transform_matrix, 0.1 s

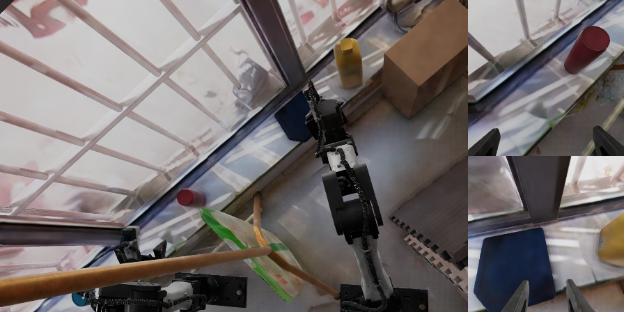R 520 -55 89, 64 35 -69, 50 -87 2, 39. L 117 418 156, 66 -4 -75, -1 -100 4, 93. Camera 154 -202 1429, 16 28 -95, 4 -96 -28
right matrix: 0.587 0.501 0.636 0.520 0.354 -0.866 0.355 -0.055 0.728 0.017 -0.685 0.089; gripper: 0.039
left matrix: 0.751 -0.009 0.660 0.117 0.020 -0.999 -0.036 0.418 0.660 0.040 -0.751 0.156; gripper: 0.093

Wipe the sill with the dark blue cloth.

right matrix: 0.592 0.629 0.504 0.510 0.480 -0.778 0.406 -0.006 0.648 0.002 -0.762 0.064; gripper: 0.033
left matrix: 0.702 -0.145 0.697 0.178 -0.096 -0.989 -0.110 0.367 0.706 0.010 -0.709 0.142; gripper: 0.094
